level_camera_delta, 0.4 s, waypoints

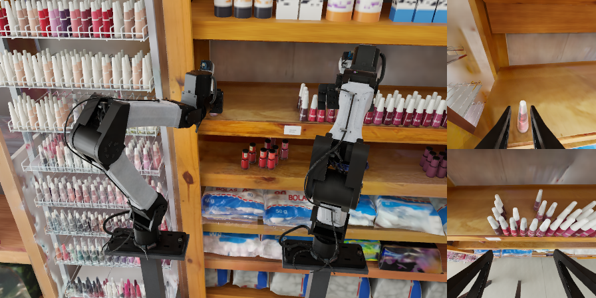R 321 430 947, 5 53 85, 100 2 -7, 95. L -37 463 1069, 18 18 97, 98 0 -18, 32. Camera 749, 0 53 85, 100 0 0

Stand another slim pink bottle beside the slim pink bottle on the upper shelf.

R500500500 L481516444497503502494
